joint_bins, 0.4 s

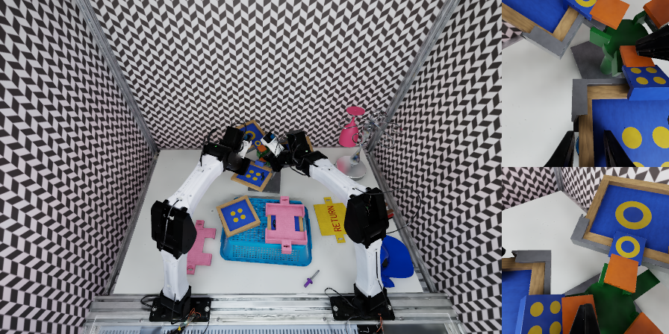R joints 24 121 105 -20 -25 -18, 514 1 194, 50 67 -55, 81 -58 2, 0. L joints -23 114 112 -56 2 4, 462 99 203, 48 -24 -85, -46 -89 -1, 30. Camera -107 58 905, 63 1 -78, -1 -100 -1

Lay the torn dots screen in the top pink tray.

128 128 128 128 128 128 0 128 128 128 128 128 128 80
